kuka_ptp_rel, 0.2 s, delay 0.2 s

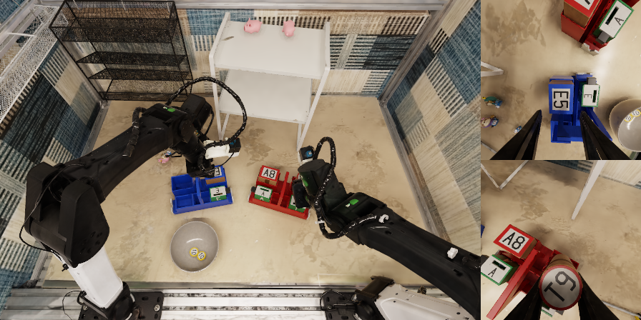R joints 33 72 39 -17 19 13, 303 -175 114, 68 4 -73, 19 -98 11, 43. L joints -27 109 91 -60 11 52, 349 97 124, 8 -26 -96, -98 -19 -3, 52. Camera -2 0 744, 52 1 -86, 0 -100 -1

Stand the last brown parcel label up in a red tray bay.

R: PTP_REL {A1 -0.84, A2 1.13, A3 0.38, A4 -0.11, A5 -2.00, A6 -0.25}
R: GRIP(32.2)
L: GRIP(51.3)
